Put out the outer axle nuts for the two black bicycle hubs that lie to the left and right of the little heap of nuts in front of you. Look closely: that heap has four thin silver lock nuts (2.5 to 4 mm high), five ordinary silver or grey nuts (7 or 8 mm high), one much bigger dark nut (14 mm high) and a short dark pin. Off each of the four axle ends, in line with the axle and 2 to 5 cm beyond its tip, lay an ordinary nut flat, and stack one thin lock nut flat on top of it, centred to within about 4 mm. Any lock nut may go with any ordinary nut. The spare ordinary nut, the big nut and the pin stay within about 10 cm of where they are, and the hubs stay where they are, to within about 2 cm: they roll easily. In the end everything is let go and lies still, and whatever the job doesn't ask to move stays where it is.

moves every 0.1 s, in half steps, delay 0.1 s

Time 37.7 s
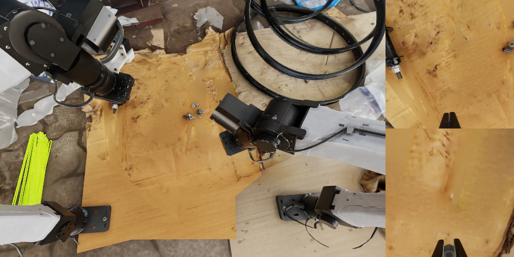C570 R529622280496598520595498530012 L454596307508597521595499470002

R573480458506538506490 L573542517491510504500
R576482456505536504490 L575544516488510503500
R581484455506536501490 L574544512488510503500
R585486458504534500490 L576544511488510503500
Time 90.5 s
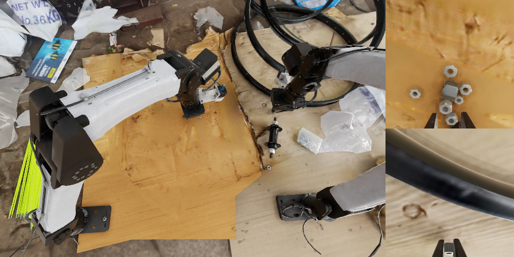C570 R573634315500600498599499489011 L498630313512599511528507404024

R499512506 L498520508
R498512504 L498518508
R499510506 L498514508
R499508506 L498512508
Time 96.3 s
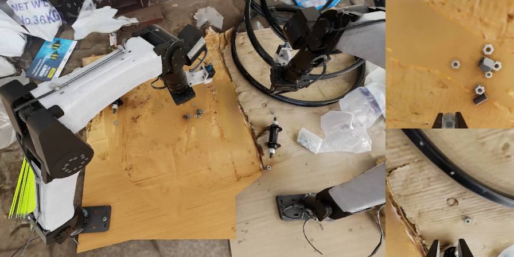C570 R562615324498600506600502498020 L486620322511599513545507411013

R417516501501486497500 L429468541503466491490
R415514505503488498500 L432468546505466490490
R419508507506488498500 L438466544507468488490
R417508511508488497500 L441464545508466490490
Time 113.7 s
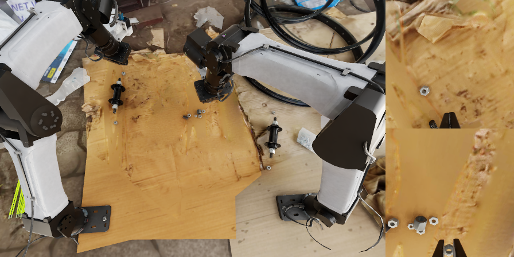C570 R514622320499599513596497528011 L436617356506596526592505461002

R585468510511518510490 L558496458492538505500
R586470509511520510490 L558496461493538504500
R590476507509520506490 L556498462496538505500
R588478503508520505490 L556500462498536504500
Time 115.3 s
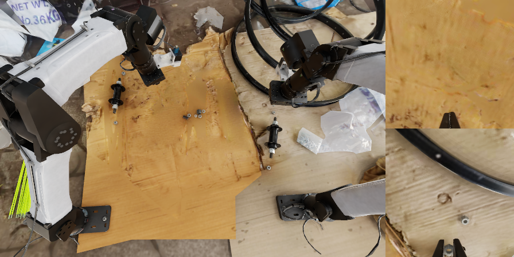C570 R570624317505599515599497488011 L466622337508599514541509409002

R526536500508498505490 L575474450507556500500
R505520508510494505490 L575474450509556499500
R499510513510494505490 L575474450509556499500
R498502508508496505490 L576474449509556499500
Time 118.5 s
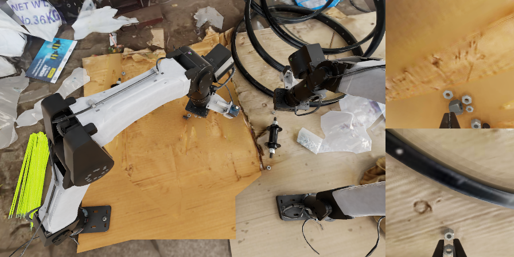C570 R573629316503598519599499489011 L507624313518597515457521412002

L503514486
L502514489
L501514490
L501514490
L501514490
L502512492
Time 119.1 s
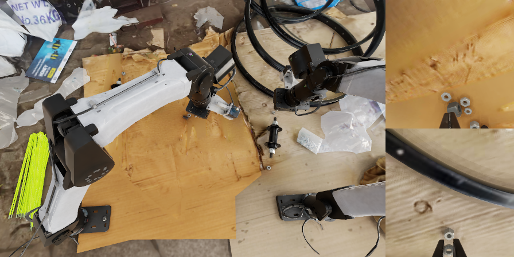C570 R573629316502598519599500489011 L507625312518597514456521412002

L502512492
L502512492
L502512492
L502512492
L502512492
L502512492
L500512493
L498510494
L499506498
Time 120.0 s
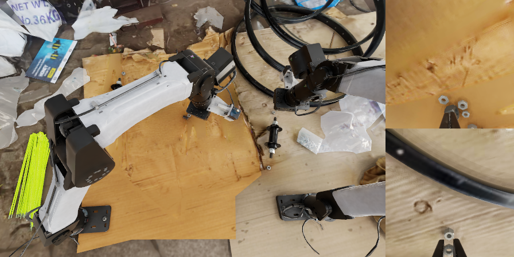C570 R573629316502598519599500489011 L508626311517598513456520412002

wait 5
R501504502 L503500498
R503510501 L506502494
R501514502 L506506494
R501516502 L505512497
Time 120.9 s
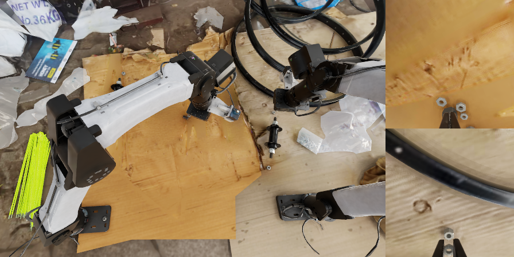C570 R573630316503598519599499489011 L508627311517598514457520412002

R500516504 L503516501
R502518506 L500520504
R502516506 L500522504
R502516506 L499522503
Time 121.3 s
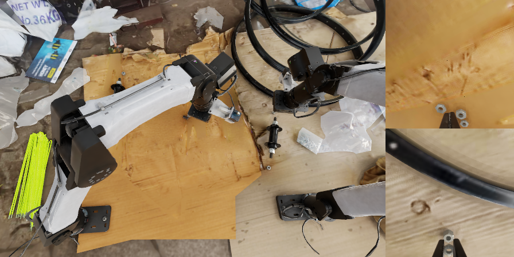C570 R573631316502598519599500489011 L509629311517598513457520412002

R500514504 L499514503
R502516503 L499514506
R501516502 L500514504
R501514502 L499514506
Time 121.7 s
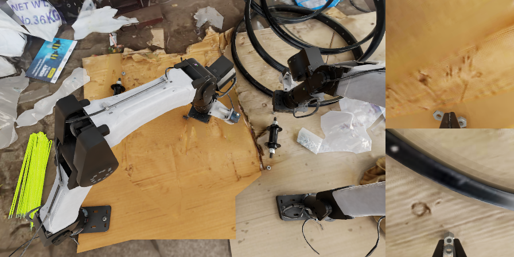C570 R573631316502598520599500489011 L509631311517598514457520412002

R501516502 L498514504
R501516502 L498512504
R501516502 L498510504
R503516501 L496510505
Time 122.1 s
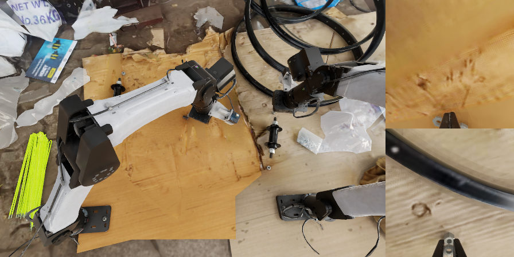C570 R573631316502598521599500489011 L509633311517598514457520412002

R503516501 L495508503
R502514499 L495506503
R502512499 L497504502
R503512501 L497502502
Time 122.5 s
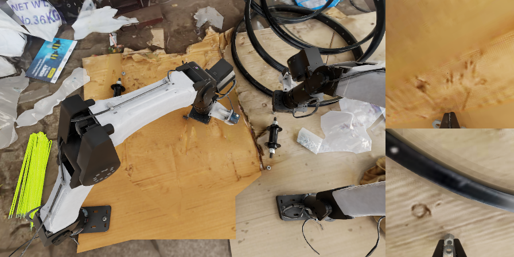C570 R573632316502598520599500489011 L509634311517598514457520412002

R503512501 L497502502
R503512501 L495502503
R502512499 L497502502
R503512501
R502510499
R501508502
R501508502
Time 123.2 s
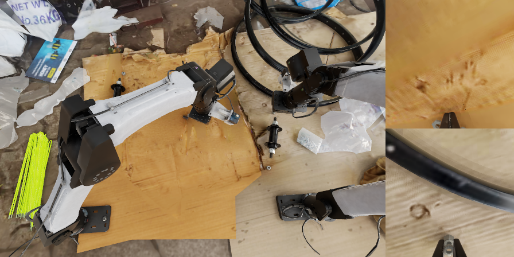C570 R573632316502598520599500489011 L509634311517598513457520412002

R501508502
R501506502
R500506500
R501506502
R501506502
R500506500
R500506500
R503506501
R503506501
R500506500
R500506500
R500506500
R500506500
R500506500
R500506500498500501522 L494500502
R500504500498500501522 L489500505
R501502502498500501518 L487498506
L484496508
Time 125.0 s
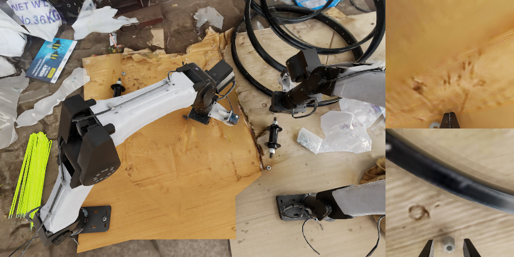C570 R573633316502598519599500489031 L509635311517598513456519412002

L479496511
L474496514
L470496517
L466496517
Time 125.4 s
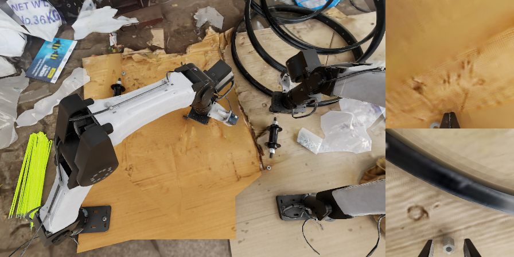C570 R574634316502598518599500489031 L509635311519597513455520413002

L464496518
R499496503 L461496518
R499496503 L466496514500498504500
R499496503 L469496511500496507500
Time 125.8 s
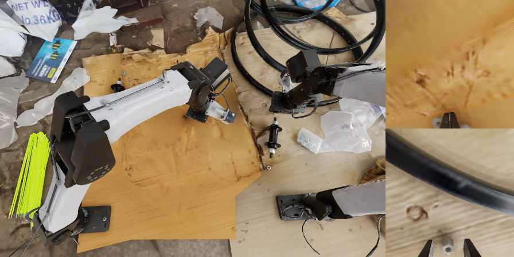C570 R574634316502598518599500489031 L507634313520597513455521413002

L473466510502496503500
L476436511504496502500
L477422512504496500500
L484402512505488497520
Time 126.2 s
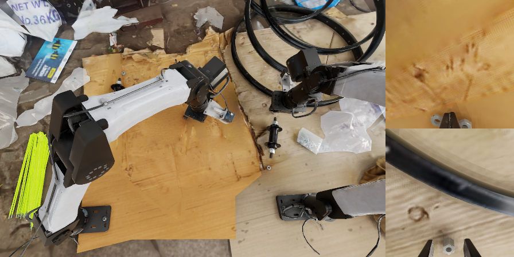C570 R574633316502598518599500489031 L505634313517598512455519413002

L496388512505480492520
L500394512502466492511
L500412507497456492500
L494444499491448494500
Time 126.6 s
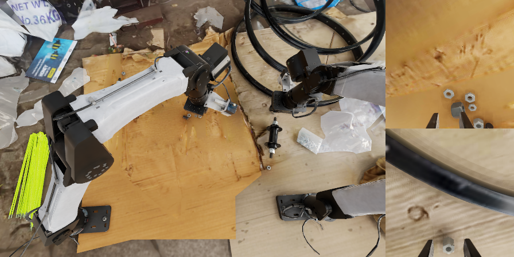C570 R574633316502598518599500489031 L506622315519597516465522409022

L491472494486446497500
L493490493485444495500
L495494496488444493500
L499492498490444492500
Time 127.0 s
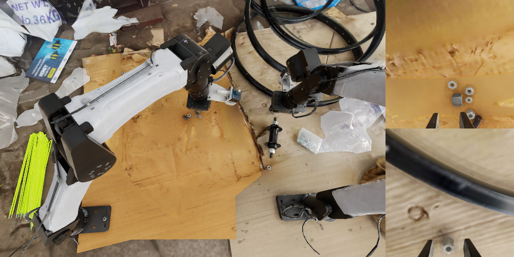C570 R574633316502598518599500489031 L505620315517597515489517402022

L503490501491442489500
L507490503492442488500
L509494506492442488500
L510500508494442490500
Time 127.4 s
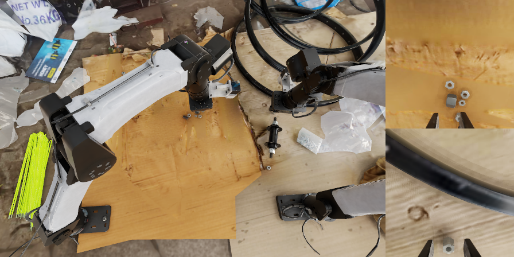C570 R574633316502598518599500489031 L505620315517598514515512402022

L513506509494442490500
L513506509494442490500
L515502509495442489500
L517500508497442488500
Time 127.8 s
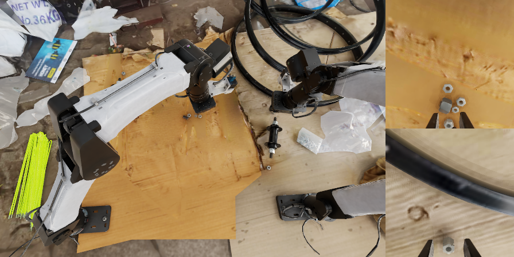C570 R574633316502598518599500489031 L505624315515598513540506409022

L518500510500444488500
L517502508501446487500
L514508507501450490500
L509508506502456492500
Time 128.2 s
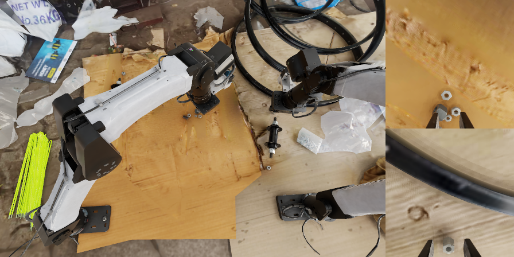C570 R574633316502598518599500489031 L507627315515598514562502421022

L510500508505460490500
L510502508505462490500
L509492506506468491500
L515472512510478489500
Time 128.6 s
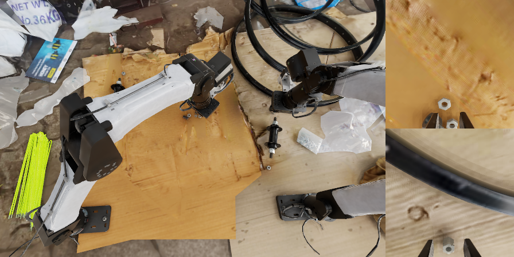C570 R574633316502598518599500489031 L506632314513598515574500433022

L513464513511486491500
L508466509509492492500
L507466507508494495500
L506464506508496495500
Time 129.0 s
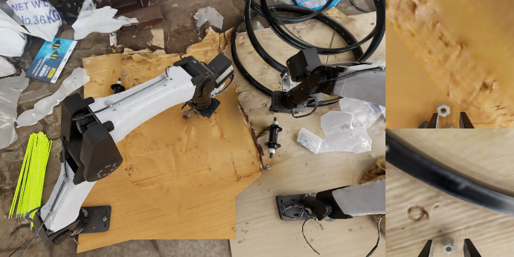C570 R574633316502598518599500489031 L507633315514598516577500436022

L507460507508496495500
L509460506508496495500
L509460506508498495500
L507460507508498495500
L507460507508498495500
L507460507508498495500
L507460507508498495500
L507460507508498495500
L509460506507498493500
L509462506507498493500
